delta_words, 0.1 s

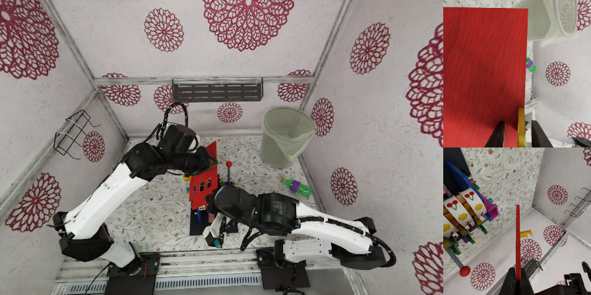R -38 542 246, -63 59 50, -71 -70 -7, 4. L -31 501 356, 64 66 38, 71 -70 1, 25. Camera 884, 0 76 65, 100 0 0

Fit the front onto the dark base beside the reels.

R up 1 tipnear 1 tipleft 1 close 4 L left 11 up 12 near 5 tipaway 0 close 1
